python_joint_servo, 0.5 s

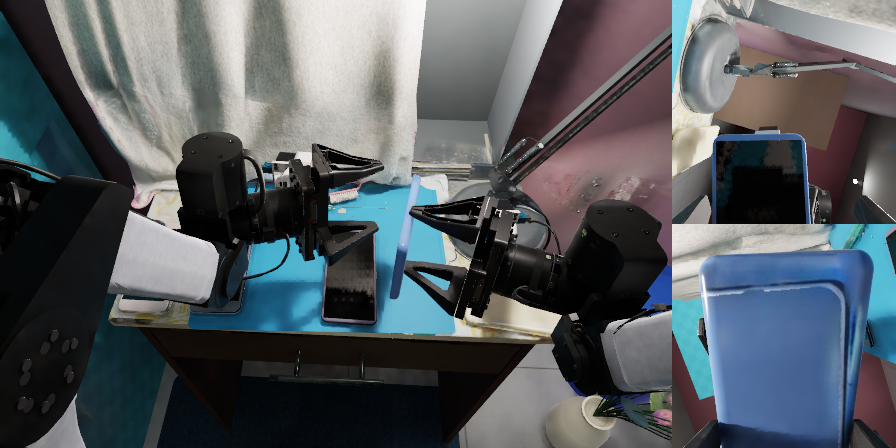R joints 8 104 30 66 -62 101, 339 -30 148, 34 94 -6, -32 5 -95, 74. L joints -9 111 46 53 61 -94, 398 22 147, 34 -93 -11, 28 -1 96, 85. Camera 46 38 581, 59 4 -81, 6 -100 -1
right.servo_j([0.144, 1.823, 0.532, 1.152, -1.077, 1.768])
right.gripper.move(0.074)
left.servo_j([-0.149, 1.934, 0.796, 0.916, 1.059, -1.640])
left.gripper.move(0.085)

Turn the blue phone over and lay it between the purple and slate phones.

right.servo_j([0.143, 1.822, 0.550, 1.204, -1.078, 1.772])
right.gripper.move(0.064)
left.servo_j([-0.151, 1.938, 0.794, 0.931, 1.070, -1.640])
